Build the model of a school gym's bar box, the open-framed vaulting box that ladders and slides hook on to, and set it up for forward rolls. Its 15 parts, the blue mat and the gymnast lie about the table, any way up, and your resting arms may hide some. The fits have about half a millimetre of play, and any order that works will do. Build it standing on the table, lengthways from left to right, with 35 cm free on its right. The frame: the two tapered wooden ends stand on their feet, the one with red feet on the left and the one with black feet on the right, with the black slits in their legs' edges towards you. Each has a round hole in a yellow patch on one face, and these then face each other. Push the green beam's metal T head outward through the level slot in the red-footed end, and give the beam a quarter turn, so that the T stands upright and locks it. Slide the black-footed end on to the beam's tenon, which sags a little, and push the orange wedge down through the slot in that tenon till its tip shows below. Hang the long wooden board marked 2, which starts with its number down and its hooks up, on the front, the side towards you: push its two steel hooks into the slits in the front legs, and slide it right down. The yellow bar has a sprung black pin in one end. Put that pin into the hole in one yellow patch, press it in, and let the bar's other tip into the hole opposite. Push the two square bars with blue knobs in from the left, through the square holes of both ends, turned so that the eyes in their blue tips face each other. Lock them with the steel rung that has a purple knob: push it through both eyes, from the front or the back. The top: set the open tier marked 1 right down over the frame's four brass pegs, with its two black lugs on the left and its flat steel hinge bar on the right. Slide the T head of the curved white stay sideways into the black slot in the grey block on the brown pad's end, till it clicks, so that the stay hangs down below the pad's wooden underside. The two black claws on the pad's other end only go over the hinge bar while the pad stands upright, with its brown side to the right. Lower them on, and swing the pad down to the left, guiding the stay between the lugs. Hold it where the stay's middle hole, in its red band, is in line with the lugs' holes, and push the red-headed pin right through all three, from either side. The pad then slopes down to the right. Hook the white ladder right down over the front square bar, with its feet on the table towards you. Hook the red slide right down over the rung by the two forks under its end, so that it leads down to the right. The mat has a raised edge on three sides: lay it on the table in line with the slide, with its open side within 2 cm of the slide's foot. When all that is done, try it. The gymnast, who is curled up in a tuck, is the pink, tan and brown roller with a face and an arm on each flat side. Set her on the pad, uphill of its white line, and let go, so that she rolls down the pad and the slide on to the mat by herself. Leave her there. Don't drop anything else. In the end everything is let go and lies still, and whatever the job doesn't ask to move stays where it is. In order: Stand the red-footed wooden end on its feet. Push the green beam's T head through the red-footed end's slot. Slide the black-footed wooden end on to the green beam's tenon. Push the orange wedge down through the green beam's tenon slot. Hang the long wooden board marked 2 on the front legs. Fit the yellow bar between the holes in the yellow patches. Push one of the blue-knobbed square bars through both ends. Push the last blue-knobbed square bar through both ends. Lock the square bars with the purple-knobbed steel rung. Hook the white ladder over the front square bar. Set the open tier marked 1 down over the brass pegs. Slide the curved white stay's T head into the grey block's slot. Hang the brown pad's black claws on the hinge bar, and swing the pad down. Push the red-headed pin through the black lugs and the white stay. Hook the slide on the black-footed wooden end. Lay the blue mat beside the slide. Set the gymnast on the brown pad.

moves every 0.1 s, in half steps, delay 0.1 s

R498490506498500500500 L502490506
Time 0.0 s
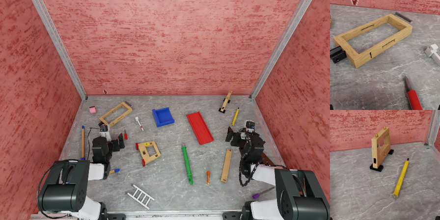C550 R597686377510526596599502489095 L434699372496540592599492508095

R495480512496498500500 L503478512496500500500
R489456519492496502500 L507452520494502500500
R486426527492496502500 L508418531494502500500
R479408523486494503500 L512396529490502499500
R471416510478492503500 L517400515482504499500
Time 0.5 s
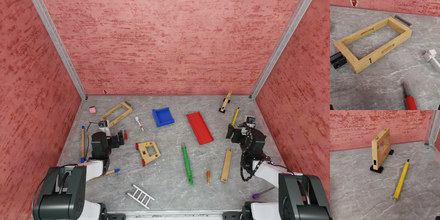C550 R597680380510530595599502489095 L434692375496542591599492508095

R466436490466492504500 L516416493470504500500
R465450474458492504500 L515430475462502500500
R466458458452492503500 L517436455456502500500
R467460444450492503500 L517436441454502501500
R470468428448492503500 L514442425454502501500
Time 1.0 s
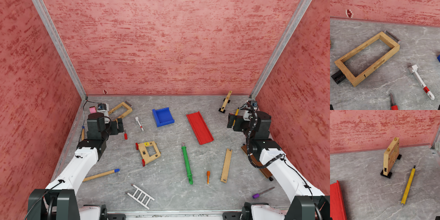C550 R591663381505544589600501494095 L438671377499553585600492505095

R471474416448492503500 L511448414454502503500
R478486423456494504500 L504468422462500504500
R481490417458494502500 L503472416462500504500
R481486411460494502500 L501470408464500504500
R481478411462494502500 L503458410466500504500
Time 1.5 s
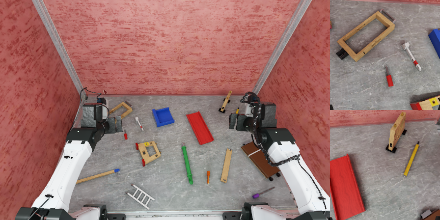C550 R588656370502566575600500497095 L441661366501570571600494504095

R483470405466496502500 L501452404470500504500
R488474397464496500500 L498456398470500506500
R488476389464496500500 L496464392470498506500
R493484413472496500500 L495476414476498507500
R497488418474498501500 L492480419480498505500
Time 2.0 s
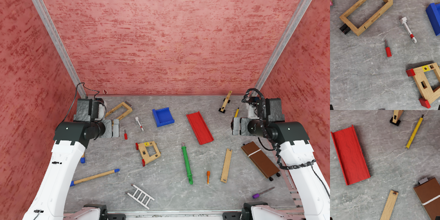C550 R585651358500578563600500500095 L442653354502580560600495503095

R498492422476498499500 L490484425482498505500
R496486426478498499500 L490478429484498505500
R496484432484498501500 L492474435488498505500
R497486440486498501500 L493478444490498505500
R499490452490498501500 L492486456492498506500
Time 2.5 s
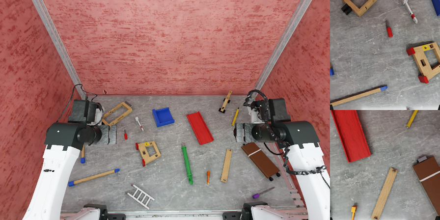C550 R585649347500585552600499502095 L442649342501586551600497503095

R498488460492498502500 L492488462494498504500
R496490464492498502500 L492486466494498504500
R496488464494498502500 L492482467
R496486464494498500500 L492480467
R496486464 L492484467498498504500
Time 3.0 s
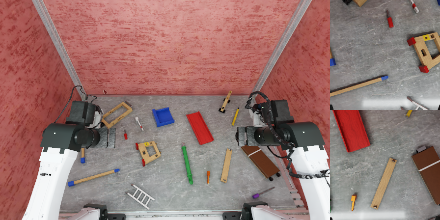C550 R585648341500588547600499502095 L442648337501588547600498503095

R498486466496498502500 L494484468
R500490472 L493484474
R499490478 L493486480
R499492484 L493488486
R499490486 L493488488
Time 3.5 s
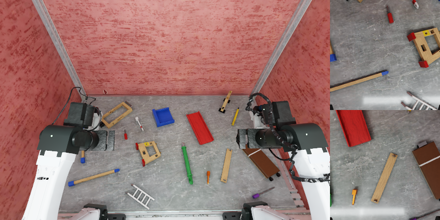C550 R585647338500589546600499503095 L442648334501589546600498502095

R499490486 L493488488
R499490486 L493488488
R499492486 L493488490
R501492488 L493488490
R501492488 L493488490
R499492488 L493488490
R499492488 L493488490
R499492488 L495490490
R499492488 L496494492
R499492488 L498498494
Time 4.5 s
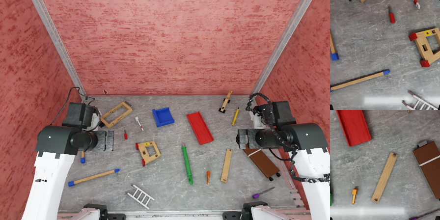C550 R584647338499589546600499503095 L441646333500589546600499503095

R499492488
R501490488
R501492488
R501492488
R499492486
R499492488
R499492488
R499492488
R499492488
R501492488
R501492488
R490492497498504506460
R478494507495506510460
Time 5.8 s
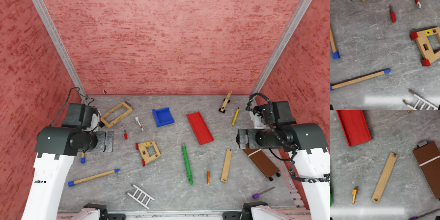C550 R584647338499589546600499503085 L441646332499589546600499503095

R459500526489512519476
R440508539485516525500
R450508531487514521500
R444510531487516523500
R438506533486520527500
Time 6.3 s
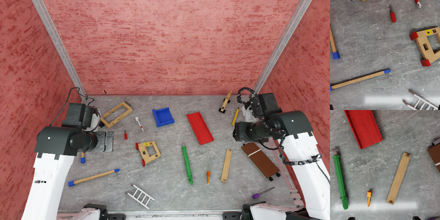C550 R577649344494592539600508497053 L441646332499589546600499503095

R434504538488520527500
R428514540484522527500
R424516538482524527500
R424514536483522525500
R420516534483524525500
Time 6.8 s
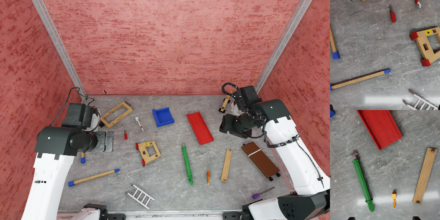C550 R565653352485594531597520484053 L441646332499589546600499503095

R420522530481524523500
R420522526481524523500
R419526524479524521500
R417528519477526521500
R415528517477524519500
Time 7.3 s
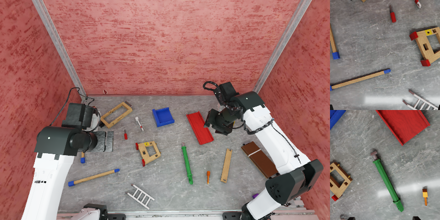C550 R550660358478595521591528468053 L441646332499589546600499503095

R415532513475524517500
R415534509475524517500
R416536505473526515500
R416540501471526512500
R416542497471526510500
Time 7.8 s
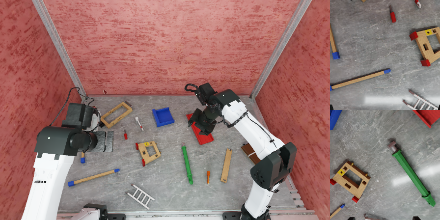C550 R534668362472595511583529452053 L441646332499589546600499503095

R416544493471524510500
R419546488471524508500
R421546486471524508500
R421548484470524506500
R423550480470524504500
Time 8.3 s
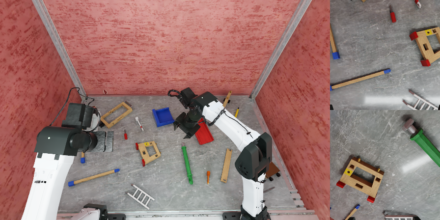C550 R519678361469595500574524437053 L441646332499589546600499503095

R423552476468524502500
R427552472468524500500
R449534475476518501500
R457530474478518499500
R463526474480516499500
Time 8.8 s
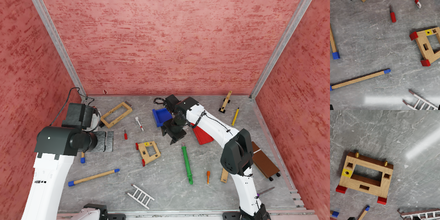C550 R505689359467594490565515426053 L441646332499589546600499503095

R463530474480514497500
R465534474480510497500
R471528474482510497500
R481518479486508497500
R485512481488506497500
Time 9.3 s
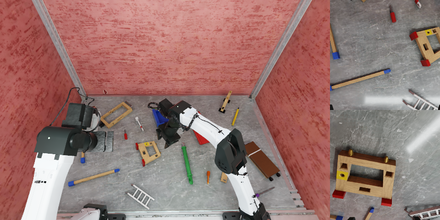C550 R499694357466593485559509420053 L441646332499589546600499503095

R487512481488504497500
R487516481486504497500
R487518477486504495500
R485518477486504495500
R487516477488502495500
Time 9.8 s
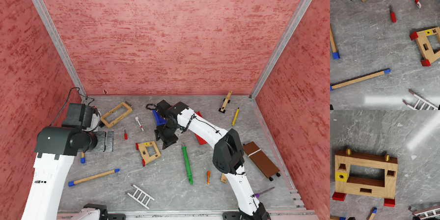C550 R497696356466593484557506418053 L441646332499589546600499503095

R491510479488500497500
R497508480490500497500
R499506482490500497500
R501506482492500496500
R503506482492500496500
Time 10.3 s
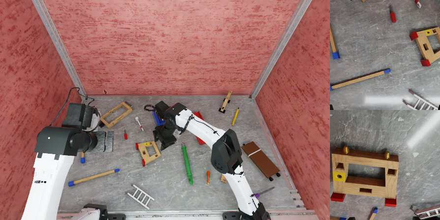C550 R495697356465592483556506417053 L441646332499589546600499503095

R503506482492500496500
R503506482492500496500
R503506480490498495500
R503506480490498495500
R503506480490498495500
R505506480490498495500
R505506480492498496500
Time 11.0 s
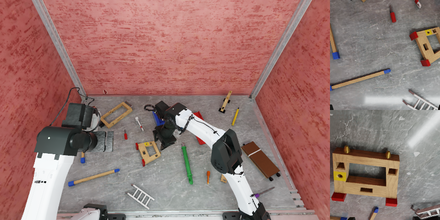C550 R495696356465592483555506417052 L441646332499589546600499503095

R503506482492498496500
R505506484492500496500
R505506484492500496500
R505506484492500496500
R505506484492498496500
R505506484492498496500
R503506486494498496500
R503504488494500496500
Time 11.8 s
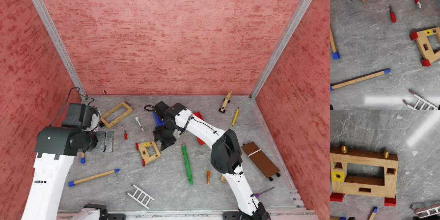C550 R495697355465592482555504417052 L441646332499589546600499503095

R503502488
R503502488
R503504490
R503504490
R503504490
R495528484
R485554479
R477576475496498496500
R475582477
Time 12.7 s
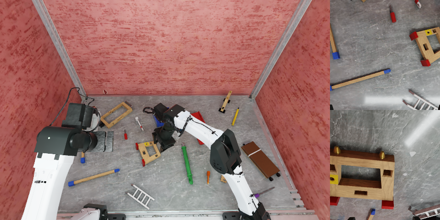C550 R494700353466592480556502417052 L441646332499589546600499503095

R479564489
R482552495
R486542499
R490536497
R492538494
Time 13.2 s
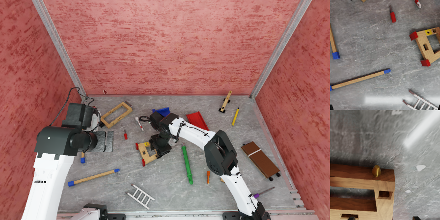C550 R490710350467592479556502417052 L441646332499589546600499503095

R494536494
R498534494
R500528494
R502528494
R500528494
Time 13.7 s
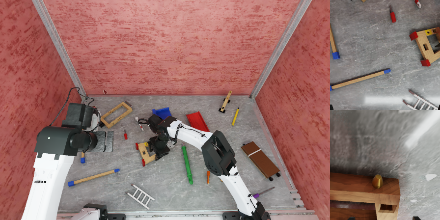C550 R488714350466592479556502417052 L441646332499589546600499503095

R500532492
R500532492
R504528492
R506522494
R506518496
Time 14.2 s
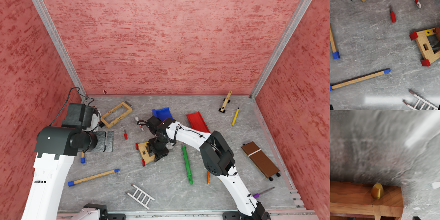C550 R487716349466592479556502417052 L441646332499589546600499503095

R506516496
R506516496
R508516496
R506514496
R506514496
R506514496
R508514496
R508514496
R506514496
R506514496
R506512496
R506512496
R506512496
R506512496
R506512496
R506512496
R506512496
R506510496
R506508498
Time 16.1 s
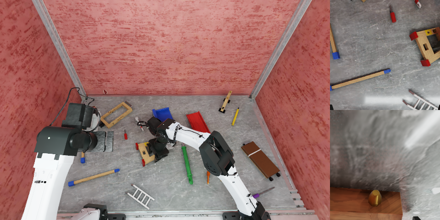C550 R487717349466592479556502417052 L441646332499589546600499503095

R506508498
R506506498
R506506498
R504506498
R504506498
R504506498
R504506498
R504506498
R504506498
R504504500
R502502500
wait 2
R502502500500500500460
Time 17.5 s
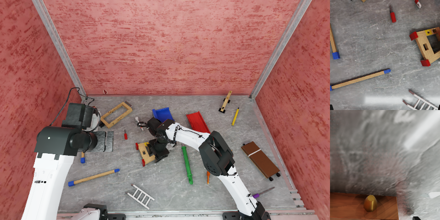C550 R488718349467592479556501417052 L441646332499589546600499503095

R502502500500500500460
R502500500500500500466
R502500500498500498481
R502500500498500498481
R502500500500500498481
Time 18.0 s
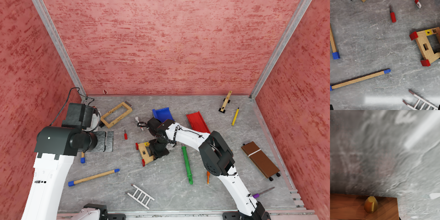C550 R488718349467592479556501417020 L441646332499589546600499503095

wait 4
R500490500
R500482500
R498466500500498502490
R498450502
R492442506506492508490
R485436511511486517490
R477442519519474527490
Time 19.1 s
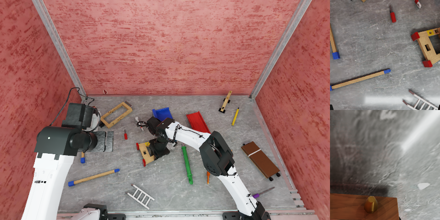C550 R489716348470593478557499418020 L441646332499589546600499503095

R471440526524466533490
R466438530530460542490
R462434534532458546490
R460426532533456550490
R458412540539456552490
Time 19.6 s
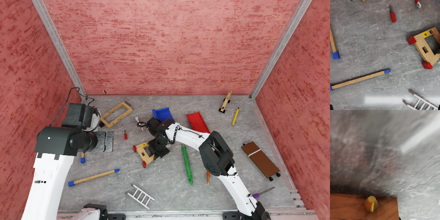C550 R487718349466592479571510430020 L441646332499589546600499503095

R458408544543456552490
R455404546545456555490
R455400546547456555490
R458396544547456555490
R460392544549454555490
